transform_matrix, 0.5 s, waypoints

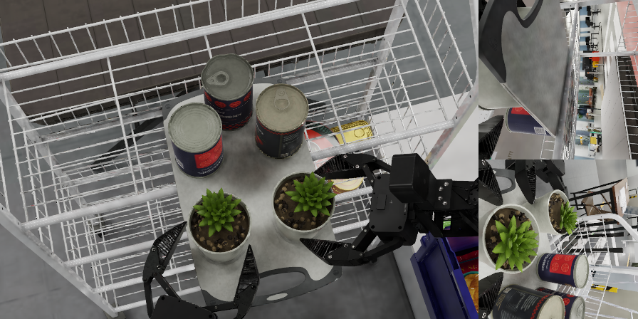R 392 -81 102, 38 79 -48, 89 -45 -4, 91. L 399 23 104, 80 -59 12, 60 80 -3, 91. Camera 153 70 1093, 31 -9 -95, -28 -96 0
right matrix: 0.251 0.892 0.377 0.392 0.410 -0.451 0.793 -0.081 0.877 -0.045 -0.478 0.102; gripper: 0.091
left matrix: 0.076 0.598 0.798 0.399 -0.095 0.801 -0.591 0.023 -0.993 -0.031 0.118 0.104; gripper: 0.091

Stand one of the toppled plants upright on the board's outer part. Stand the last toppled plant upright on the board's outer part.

right matrix: 0.249 0.892 0.376 0.367 0.411 -0.449 0.793 -0.134 0.877 -0.043 -0.479 0.136
left matrix: 0.077 0.600 0.796 0.355 -0.096 0.799 -0.593 0.055 -0.992 -0.031 0.119 0.101
